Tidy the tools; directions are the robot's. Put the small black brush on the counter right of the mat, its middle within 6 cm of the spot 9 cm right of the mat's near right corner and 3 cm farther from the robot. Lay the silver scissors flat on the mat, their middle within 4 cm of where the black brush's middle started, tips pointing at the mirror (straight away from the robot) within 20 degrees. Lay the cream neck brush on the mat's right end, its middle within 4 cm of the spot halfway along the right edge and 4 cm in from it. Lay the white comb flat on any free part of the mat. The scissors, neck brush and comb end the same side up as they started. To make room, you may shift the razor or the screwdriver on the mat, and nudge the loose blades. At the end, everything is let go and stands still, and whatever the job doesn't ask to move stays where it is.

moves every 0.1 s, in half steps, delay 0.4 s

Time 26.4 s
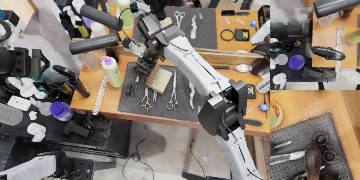C567 R498657344465592519547500588025 L421600315504587548599501489093

R508564483
R507550485
R504536488
R503516492
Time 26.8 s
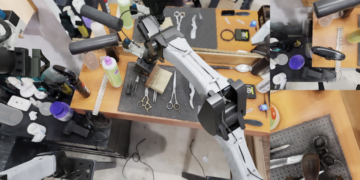C567 R497661345464591519547500588050 L421600315504587548599501489093

R501504496
R504496495
R503494492
R503494492
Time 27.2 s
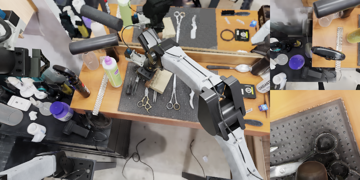C567 R497673344465592518547501588050 L421600315504587548599501489093

R505494491
R505494491
R505494491
R505494491
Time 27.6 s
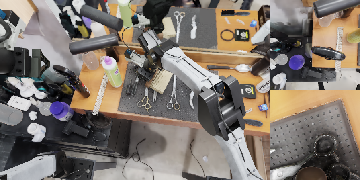C567 R497674344465592518547500588050 L421600315504587548599501489093

R503494492
R504494495
R502494497
R501494498
R502496501
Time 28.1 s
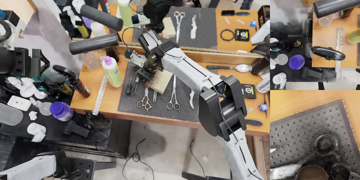C567 R497674344465592519547500588050 L421600315504587548599501489093

R500496503
R500496503
R500496503
R500496503
